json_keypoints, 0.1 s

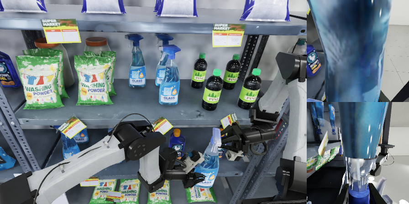R 247 -233 401, 2 98 -21, -100 2 0, 30. L 243 -213 229, 3 -98 -19, -100 -4 2, 43. Camera -200 58 873, 83 -10 -55, -10 -99 3
{"right": {"points": [244.3, -350.1, 426.9, 272.1, -233.4, 401.4, 222.0, -232.3, 401.4]}, "left": {"points": [239.0, -94.9, 251.6, 211.4, -213.9, 229.4, 274.7, -211.4, 228.0]}}

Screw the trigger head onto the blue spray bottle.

{"right": {"points": [244.5, -349.1, 422.3, 257.2, -232.1, 396.9, 237.3, -231.6, 396.9]}, "left": {"points": [238.2, -95.4, 251.9, 231.2, -213.6, 229.1, 253.4, -212.7, 228.6]}}
